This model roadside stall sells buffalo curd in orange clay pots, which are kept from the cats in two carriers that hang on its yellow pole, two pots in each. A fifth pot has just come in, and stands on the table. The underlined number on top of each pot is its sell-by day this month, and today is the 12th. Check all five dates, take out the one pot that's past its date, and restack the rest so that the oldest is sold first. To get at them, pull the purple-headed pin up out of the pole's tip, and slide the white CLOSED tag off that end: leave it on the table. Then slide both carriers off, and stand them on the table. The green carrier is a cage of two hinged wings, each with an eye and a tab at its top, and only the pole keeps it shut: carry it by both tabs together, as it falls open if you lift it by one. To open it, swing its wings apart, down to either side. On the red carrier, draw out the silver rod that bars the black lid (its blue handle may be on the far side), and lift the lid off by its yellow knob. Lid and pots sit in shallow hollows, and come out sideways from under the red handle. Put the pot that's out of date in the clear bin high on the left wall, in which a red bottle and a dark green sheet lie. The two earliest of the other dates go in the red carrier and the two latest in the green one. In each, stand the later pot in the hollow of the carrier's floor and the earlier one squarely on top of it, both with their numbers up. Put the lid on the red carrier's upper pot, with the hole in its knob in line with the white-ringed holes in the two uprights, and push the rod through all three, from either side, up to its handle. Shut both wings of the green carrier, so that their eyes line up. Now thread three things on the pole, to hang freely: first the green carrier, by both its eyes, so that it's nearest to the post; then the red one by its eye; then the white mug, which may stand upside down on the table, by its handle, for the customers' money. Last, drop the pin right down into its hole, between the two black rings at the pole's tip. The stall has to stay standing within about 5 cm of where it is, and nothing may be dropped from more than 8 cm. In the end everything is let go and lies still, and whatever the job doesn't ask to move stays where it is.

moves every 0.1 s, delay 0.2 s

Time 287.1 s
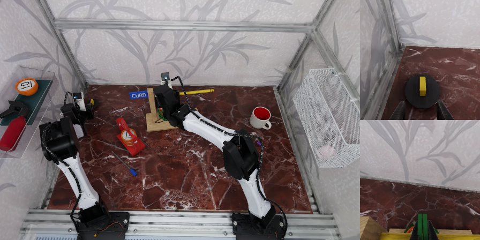C555 R483681412485536592599501516009 L379723425493533594600501507036

R504505499500504498491
R504505499500504498491
R504505499500504498491
R504505499500503499491
R504505499
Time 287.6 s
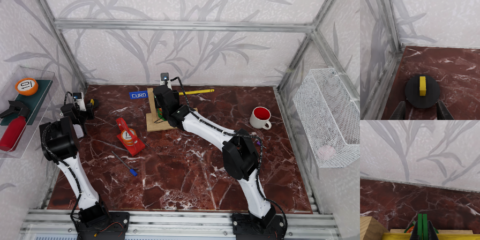C555 R483681412485536592599501515009 L379723425493533594600501507036

R504505500
R504505500
R503505500
R503505500
